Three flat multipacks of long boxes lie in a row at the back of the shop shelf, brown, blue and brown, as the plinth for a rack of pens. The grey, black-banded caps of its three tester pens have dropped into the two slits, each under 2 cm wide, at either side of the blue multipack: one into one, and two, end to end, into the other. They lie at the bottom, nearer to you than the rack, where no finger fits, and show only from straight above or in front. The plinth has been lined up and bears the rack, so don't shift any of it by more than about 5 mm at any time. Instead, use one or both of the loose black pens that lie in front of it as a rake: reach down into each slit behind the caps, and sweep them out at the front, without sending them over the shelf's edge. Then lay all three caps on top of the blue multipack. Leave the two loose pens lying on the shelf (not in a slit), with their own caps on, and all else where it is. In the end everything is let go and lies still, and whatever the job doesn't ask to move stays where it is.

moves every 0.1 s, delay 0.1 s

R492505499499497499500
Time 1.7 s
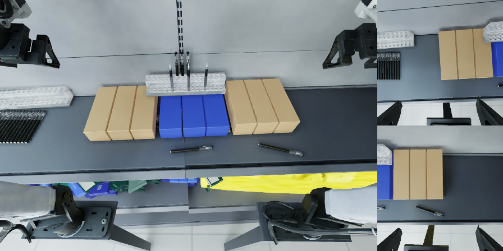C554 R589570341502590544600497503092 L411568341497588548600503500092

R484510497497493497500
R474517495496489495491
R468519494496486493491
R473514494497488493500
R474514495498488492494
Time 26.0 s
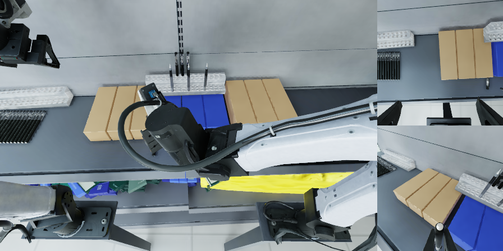C554 R475598329448537577581494558010 L411569341497588548600503500092

R541502497500508501491
R540500498500507502491
R545500498500507501491
R553498498500508502491
R540497500500507503491
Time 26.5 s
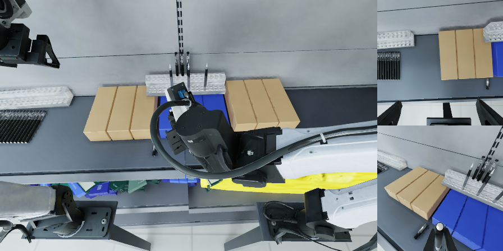C554 R490596327453537580585494553010 L411569341497588548600503500092

R541499501500508502491
R545503500499508501491
R554502500499509501491
R540500500500507502491
R539501500500507502491
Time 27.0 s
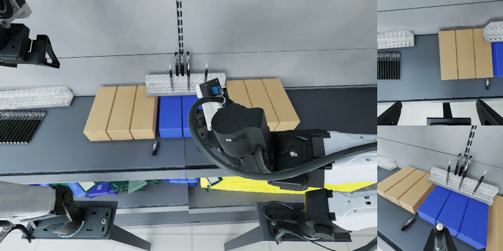C554 R506592327458536583588496547010 L411569341497588548600503500092

R543506499500507501491
R551505499500508501491
R538503500500507502491
R537504500500507501491
R540508499499507500491
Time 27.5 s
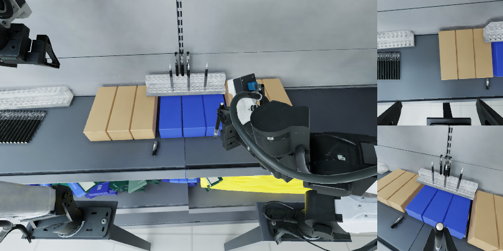C554 R520590327462536585591496542010 L411569341497588548600503500092

R544506499500507501491
R535504499500505502491
R523508506499503500491
R515511511
R509514512498500498491
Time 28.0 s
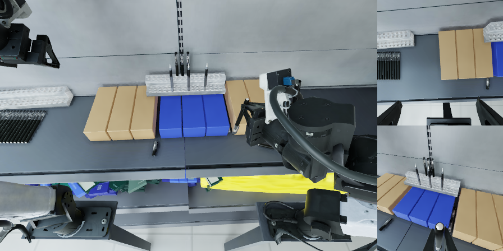C554 R533587329468534589594499534010 L411569341497588548600503500092

R505512509
R503513507499498498491
R503514506499498497491
R503514505499498497491
R503514505498498497491
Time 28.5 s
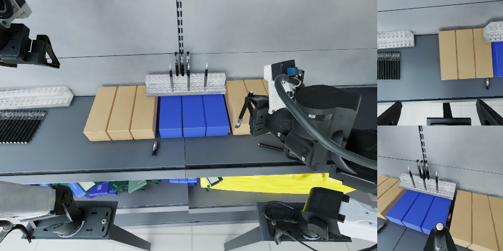C554 R536586334469533589595500533010 L411569341497588548600503500092

R503514505498499498491
R502513504
R501511501
R501511499
R501510498
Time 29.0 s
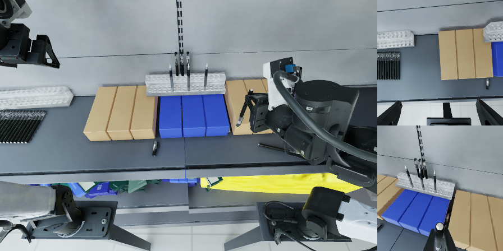C554 R536587336469535589594499533010 L411569341497588548600503500092

R502510499
R502510499
R502509499
R501506499
R501503499
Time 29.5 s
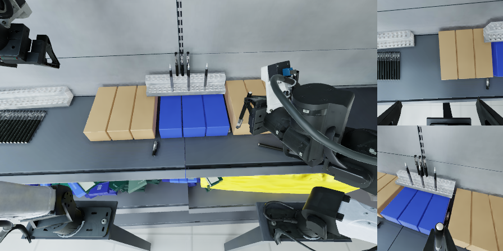C554 R536590336469536588594498534010 L411569341497588548600503500092

hold
hold
hold
hold
R500500508502500500491
R500500516
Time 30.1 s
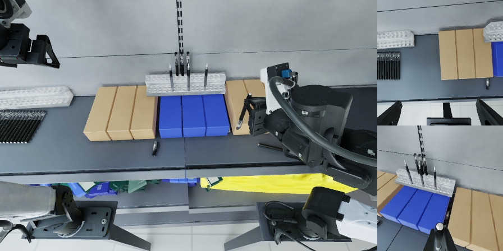C554 R537590336469535588594498533010 L411569341497588548600503500092

R500503528503499500491
R497509535503498499491
R496511526501496497491
R494513525500495497491
R494508531503495499491
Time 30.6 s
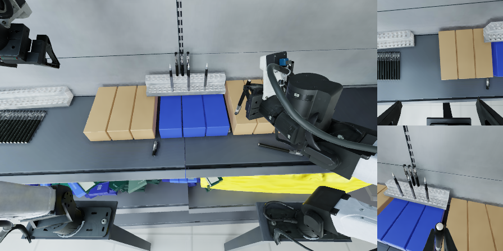C554 R538590349472529592595499530010 L411569341497588548600503500092

R495506525502496499491
R494510526501496498491
R494504529503496500491
R495505527502497500491
R495502525502497500491
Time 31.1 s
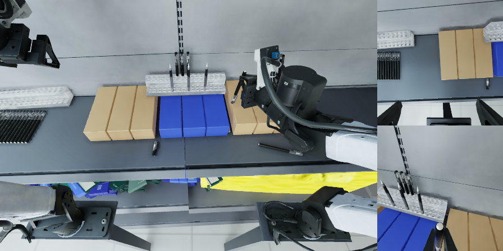C554 R538593362471524593595498531010 L411569341497588548600503500092

R493493524504497501491
R494491524504498501491
R494488522504498501491
R494486519504498502491
R495486515504498502491
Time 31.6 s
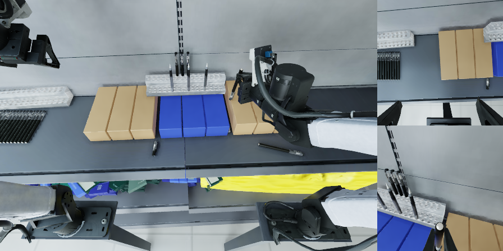C554 R537596369470523593595497532010 L411569341497588548600503500092

R495487514503499501491
R495487514503499501491
R495486516503499501491
R495486516503499501491
R495486515503499501491
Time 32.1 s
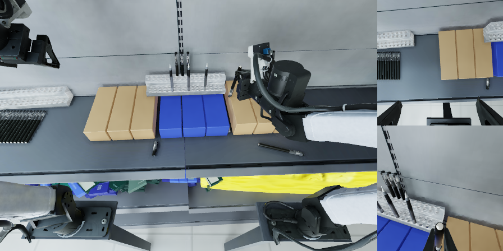C554 R537596373470522593595497532010 L411569341497588548600503500092

R495486512503499501491
R496486509503499502491
R496486508503499502491
R496487508503499502491
R496487507
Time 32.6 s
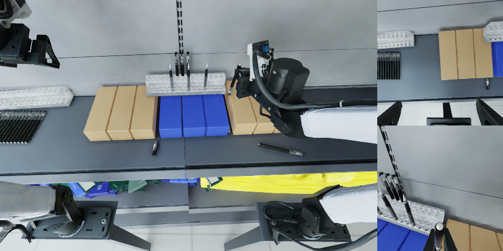C554 R537596374469522593595497532010 L411569341497588548600503500092

R496488507
R497489506
R498494504
R499498502
hold
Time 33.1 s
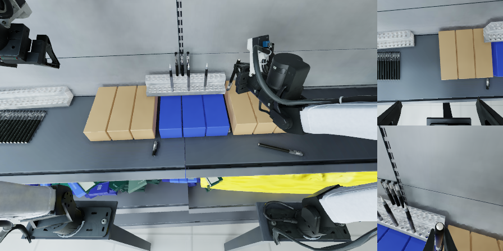C554 R536592376468519593594497533010 L411569341497588548600503500092

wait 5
R499503500499500499491
R497506499498499499491
R497512501497500498491
R496517501495500498491
R496522502494500498491
